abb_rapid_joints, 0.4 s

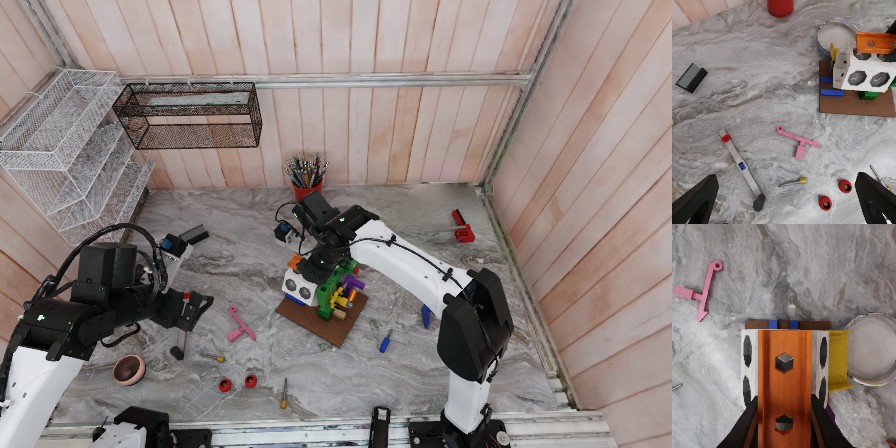R joints 42 103 96 -56 -5 -16, 316 -7 165, 22 35 -91, 85 -52 1, 33. L joints -12 49 62 -59 10 12, 231 229 240, 59 -31 -74, -47 -88 0, 100. Camera -115 -55 858, 63 -1 -77, -3 -100 -1
T_ROB_R: MoveAbsJ [42.0,102.7,96.3,-56.0,-5.4,-15.9], vmax, fine, tool0;
T_ROB_R: g_MoveTo 32.9;
T_ROB_L: MoveAbsJ [-11.8,48.7,62.1,-59.2,10.5,11.5], vmax, fine, tool0;
T_ROB_L: g_MoveTo 99.6;

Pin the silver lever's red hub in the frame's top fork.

T_ROB_R: MoveAbsJ [41.6,100.6,98.9,-62.4,-5.5,-16.4], vmax, fine, tool0;
T_ROB_R: g_MoveTo 43.3;
T_ROB_L: MoveAbsJ [-19.5,58.5,69.8,-76.4,-4.8,30.7], vmax, fine, tool0;
T_ROB_L: g_MoveTo 57.8;
